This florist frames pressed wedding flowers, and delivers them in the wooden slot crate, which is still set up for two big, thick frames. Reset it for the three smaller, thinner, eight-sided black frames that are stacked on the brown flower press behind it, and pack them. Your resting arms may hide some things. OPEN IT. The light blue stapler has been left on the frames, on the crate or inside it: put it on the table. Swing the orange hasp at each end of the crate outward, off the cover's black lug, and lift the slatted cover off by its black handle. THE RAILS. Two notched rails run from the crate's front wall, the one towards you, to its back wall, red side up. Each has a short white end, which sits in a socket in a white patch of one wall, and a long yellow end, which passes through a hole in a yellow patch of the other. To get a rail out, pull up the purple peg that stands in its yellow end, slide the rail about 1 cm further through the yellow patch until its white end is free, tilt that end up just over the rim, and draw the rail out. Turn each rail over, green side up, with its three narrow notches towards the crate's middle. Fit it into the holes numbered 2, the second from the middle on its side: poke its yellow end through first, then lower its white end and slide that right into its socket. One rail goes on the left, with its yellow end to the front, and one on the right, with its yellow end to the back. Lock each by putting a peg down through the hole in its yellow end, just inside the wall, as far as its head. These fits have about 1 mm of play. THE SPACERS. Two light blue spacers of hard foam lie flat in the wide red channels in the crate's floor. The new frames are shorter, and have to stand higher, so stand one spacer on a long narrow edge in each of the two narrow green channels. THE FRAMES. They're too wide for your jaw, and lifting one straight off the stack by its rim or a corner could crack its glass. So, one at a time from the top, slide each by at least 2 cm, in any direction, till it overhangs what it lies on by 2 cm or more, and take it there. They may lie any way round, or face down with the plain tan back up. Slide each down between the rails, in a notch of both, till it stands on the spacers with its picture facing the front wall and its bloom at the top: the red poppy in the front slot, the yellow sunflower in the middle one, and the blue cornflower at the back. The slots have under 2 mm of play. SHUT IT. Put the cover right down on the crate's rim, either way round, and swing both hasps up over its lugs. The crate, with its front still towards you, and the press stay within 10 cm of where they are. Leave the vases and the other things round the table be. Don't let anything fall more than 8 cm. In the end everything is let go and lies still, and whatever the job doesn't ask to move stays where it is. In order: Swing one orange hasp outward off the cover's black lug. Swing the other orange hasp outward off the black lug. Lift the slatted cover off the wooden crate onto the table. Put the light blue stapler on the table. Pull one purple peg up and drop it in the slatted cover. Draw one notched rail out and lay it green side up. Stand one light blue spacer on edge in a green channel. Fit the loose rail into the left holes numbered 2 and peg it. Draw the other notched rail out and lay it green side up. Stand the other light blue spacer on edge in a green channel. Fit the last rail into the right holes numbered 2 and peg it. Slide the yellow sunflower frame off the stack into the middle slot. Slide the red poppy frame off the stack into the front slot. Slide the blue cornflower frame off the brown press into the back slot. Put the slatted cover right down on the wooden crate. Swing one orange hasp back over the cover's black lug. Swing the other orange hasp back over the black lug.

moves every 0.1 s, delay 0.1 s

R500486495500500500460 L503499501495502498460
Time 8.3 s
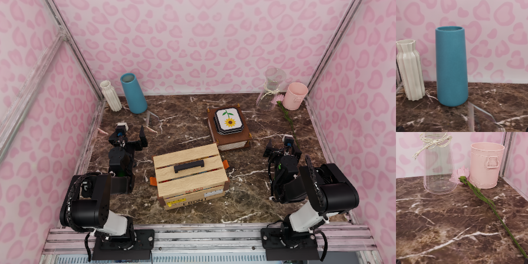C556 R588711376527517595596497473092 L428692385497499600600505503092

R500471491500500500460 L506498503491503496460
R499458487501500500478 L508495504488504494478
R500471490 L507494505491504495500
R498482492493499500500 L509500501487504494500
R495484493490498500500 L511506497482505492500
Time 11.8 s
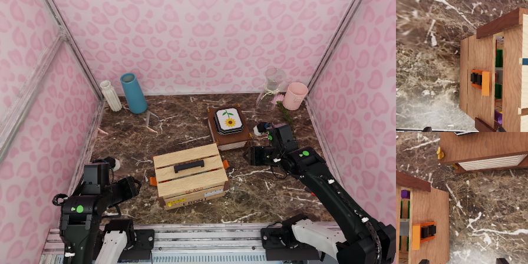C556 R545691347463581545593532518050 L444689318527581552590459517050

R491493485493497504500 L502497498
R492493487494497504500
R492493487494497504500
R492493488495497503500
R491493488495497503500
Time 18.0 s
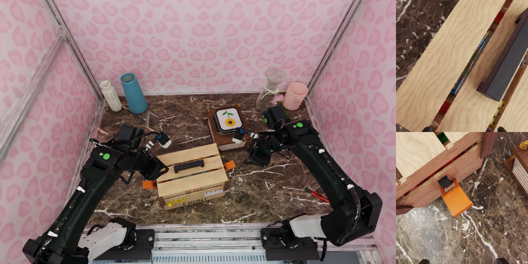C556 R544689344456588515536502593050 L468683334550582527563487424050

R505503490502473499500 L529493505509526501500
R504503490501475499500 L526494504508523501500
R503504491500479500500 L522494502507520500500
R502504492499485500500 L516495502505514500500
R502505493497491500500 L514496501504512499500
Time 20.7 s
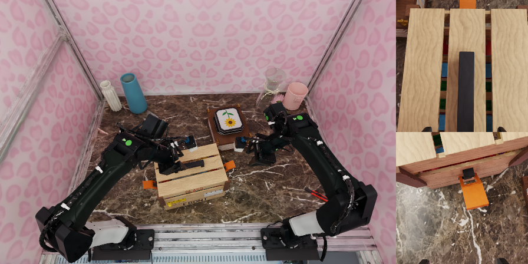C556 R545689343453588503502497600050 L486681336558580514519503402050

L504519501498499502500
L503516501
L503517501
L503518500498499502500
L502519500498499502500
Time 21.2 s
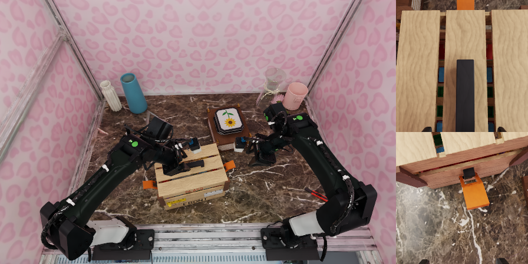C556 R545689342453588503502497600050 L488684337559580513518503402050

L502518500498499503500
L502517500498498503500
L501514500498498502500
L498513499498498503500
L496511499498498503500
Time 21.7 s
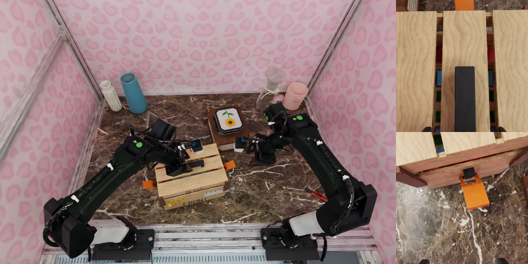C556 R545689342453588503502497600050 L490687337559580513518502402050

L496511498498498503500
L496511498498498503500
L496511498498498503500
L496509499499498503500
L498505499
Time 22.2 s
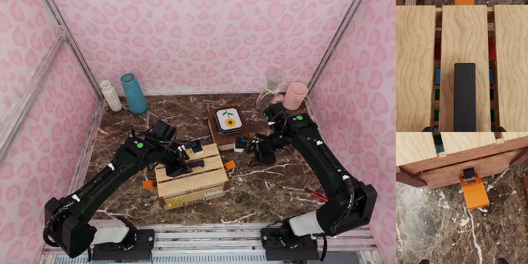C556 R545689342453588503502497600050 L490689337558580512518501402050

L499502500
hold
hold
hold
hold
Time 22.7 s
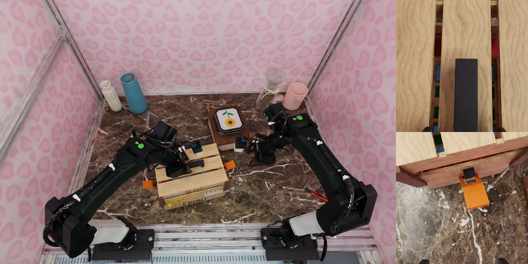C556 R545689342453588503502497600050 L489690337557581513520502402050

L500500500500500499460
L500500499500500499460
L500499499500500500469
L500499500500500500484
L500499500500500500484
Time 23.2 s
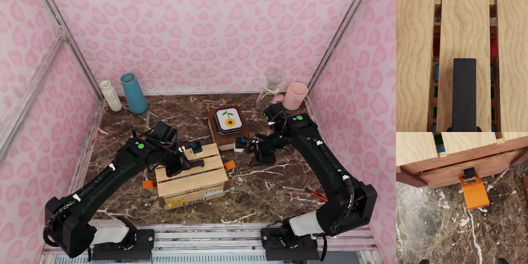C556 R545689342453588503502497600050 L489690337557581512519501402016

L500499500500500500484
L500493500
L500487500
L499477500
L500466500
L495457501501498499490
L490454502501497498490
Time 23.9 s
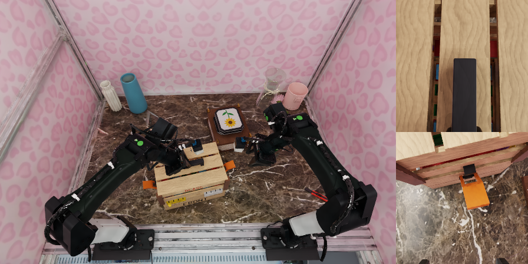C556 R545689342453588503502497600050 L489684337555582512520501402016

L478464503501492498490
L465474505500488498490
L465482503500488498490
L463483502502487498490
L463485501503487497490
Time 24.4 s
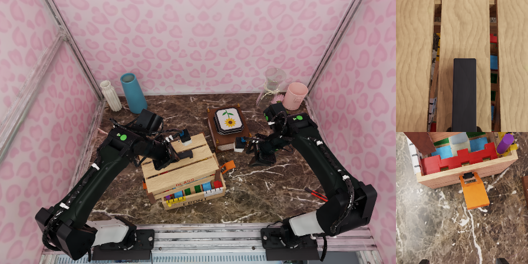C556 R545689342453588503502497600050 L477677339552583519534500406016

L458488503502486497490
L456491503502485498490
L458492503502486498490
L461492502502488497490
L461492502502487497490
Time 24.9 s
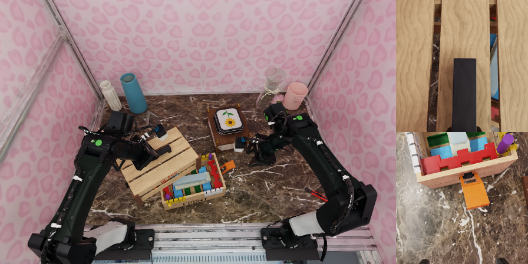C556 R545689342453588503502497600050 L457676341544584532557501418016

L462492502503487497490
L469493501503490496490
L469493501503489496490
L468494502504487496490
L476494502504490496490
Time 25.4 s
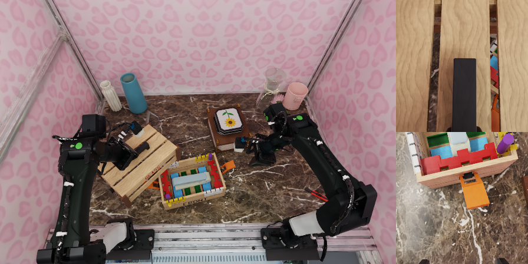C556 R545689342453588503502497600050 L441676342536584540574501432016

L476495503504488497490
L474496504505485497490
L466498506505481497490
L462498508506478498490
L461496512507477499490
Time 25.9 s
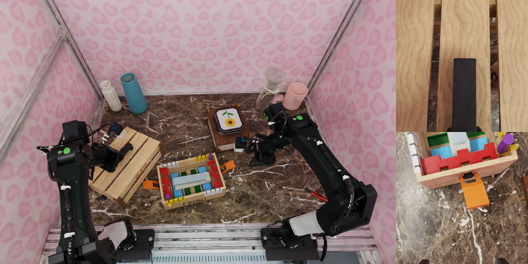C556 R545689342453588503502497600050 L428679341526585547588499452016

L459496513507477500490
L457496513507476501490
L455496513507475502490
L456499513506476502490
L456501514506476502490
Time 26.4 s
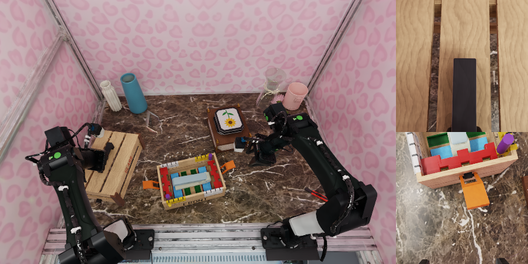C556 R545689342453588503502497600050 L411682342509584553599499485016

L460508514506479502490
L464513513506482503490
L471521513506487503490
L476525513507490503490
L481527513507493504490
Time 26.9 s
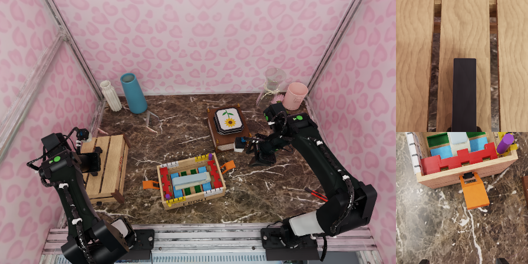C556 R545689342453588503502497600050 L402692343499585552600498506016

L485523514508496505490
L486515515509498506490
L487501516510499506490
L487497515510499506490
L488497515510499505490
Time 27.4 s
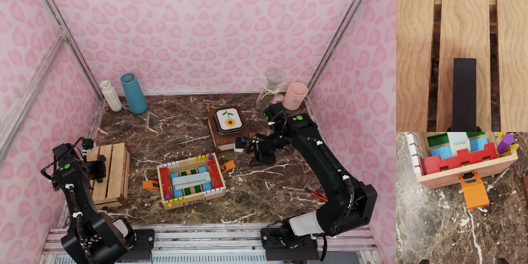C556 R545689342453588503502497600050 L401706343497586552600498510016

L490501512508499505490
L491500511507499504490
L490497511507500504490
L491498510507500503490
L492499509506500503490
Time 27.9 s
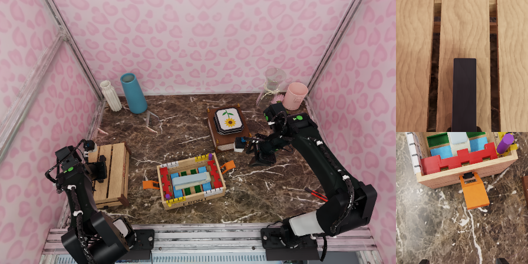C556 R545689342453588503502497600050 L400710344495584554600500510016

L494501508505500502490
L495501507504500502490
L495500506503500501490
L495499505
L496499504
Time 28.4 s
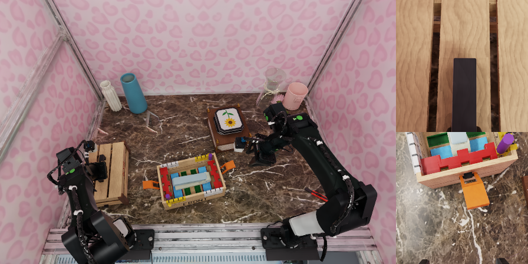C556 R545689342454588503502497600050 L399711345494582556599501510016

L496498504
L496498503
L496498503
L496498503
L497498503
L498498502
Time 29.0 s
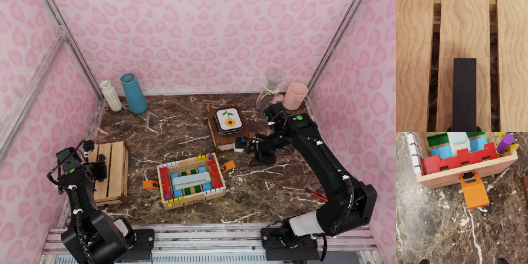C556 R545689342454588503502497600050 L399711346494582557599501510016

L499498501
L499498501
L499498501
L499498501
L499498501
L499498501
L500498501
L500498502
L500498502
L500498502
L500498501
L500498501
L500498501
L500498501
L500498501
L500498501
L500498501501500501524
L500498501501500501524
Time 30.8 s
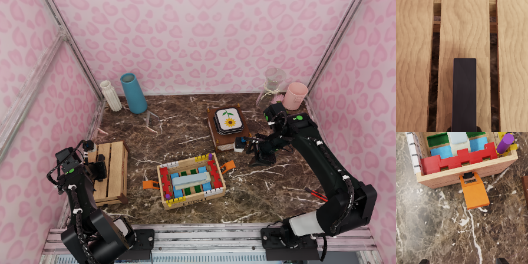C556 R545689342454588503502497600050 L398711346493582557599501511020

L500499501501500500520
L502502498
L503504496
L503504496
R486503503499498497507 L504493496
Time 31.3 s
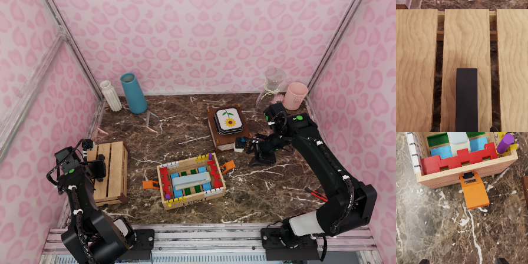C556 R545689342454588503502497600050 L397710347492580560599502510039

R472506506498495494507 L504481496497501499500
R462509510497494491500 L504473497
R457511512498494491500 L507476497497504499500
R458513511500496490500 L513485496495508498500
R460511510501497491500 L516493495493510498500
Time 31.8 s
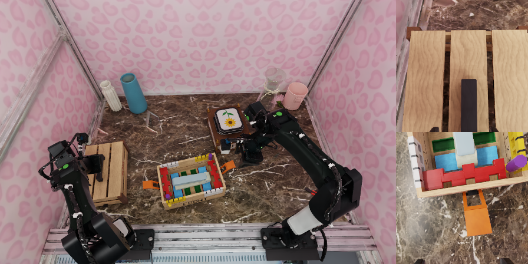C556 R533693343463593495492502600057 L397699349492579561600504508039

R458511508502498492500 L519499497493514498500
R457512507503498492500 L521503498492516498500
R458513504503498492500 L521506499492517498500
R457514501504498493500 L522504500493518498500
R457515499504498493500 L521503500494519498500
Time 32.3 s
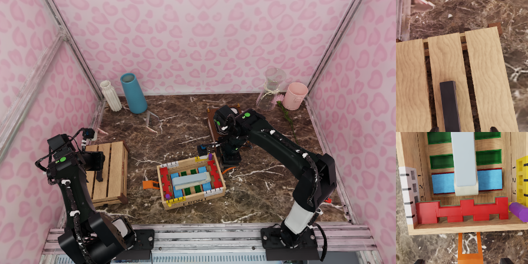C556 R519697343472596494485502599057 L402696350501582557600504492039

R458515498504498494500 L521503499495519498500
R457515496505498495500 L522503499495520498500
R457516494505498495500 L523503499495520498500
R458515493505498495500 L523502499495520498500
R469511497504499497500 L525501499495522497500
